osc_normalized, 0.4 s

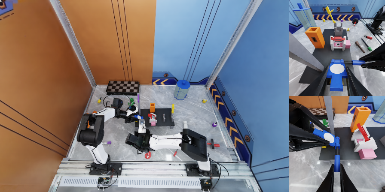R 242 77 86, 85 3 -52, 4 -100 -1, 13. L 321 114 106, 5 -90 -43, -100 -6 1, 40. Camera -131 52 897, 64 1 -77, 1 -100 -1

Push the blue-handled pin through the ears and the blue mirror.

[0.063, -0.002, 0.002, 0.000, 0.000, 0.000, 1.00, -0.003, 0.000, -0.002, 0.006, 0.004, 0.011, 1.00]
